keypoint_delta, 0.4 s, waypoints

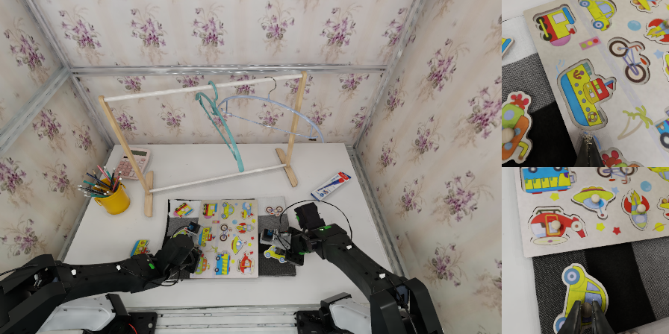R 94 810 335, -52 84 17, 18 -8 98, 12. L -180 847 356, 29 72 63, 91 0 -41, 0. Camera 875, 0 76 65, 100 -1 0

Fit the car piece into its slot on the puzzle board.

R454482523516501544524504517 L497508497498507491498507492
